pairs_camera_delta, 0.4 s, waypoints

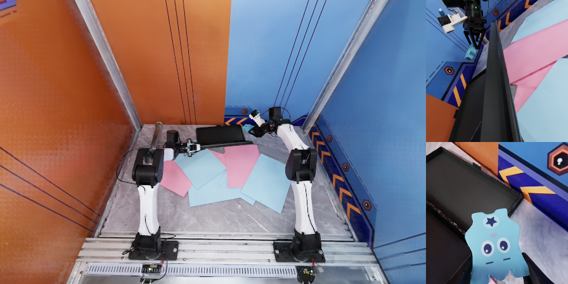R 243 -74 1076, -51 4 86, 72 -53 45, 49. L -56 29 1007, 96 -4 28, 5 100 -2, 18. Camera 873, 0 -65 -76

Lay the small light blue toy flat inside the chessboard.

R: position x=-34 y=-5 z=+19 rotation rx=+1.8 ry=-2.0 rz=+2.4 grip=-7 | L: position x=+0 y=+3 z=+2 rotation rx=-1.2 ry=-0.2 rz=-0.2 grip=-5
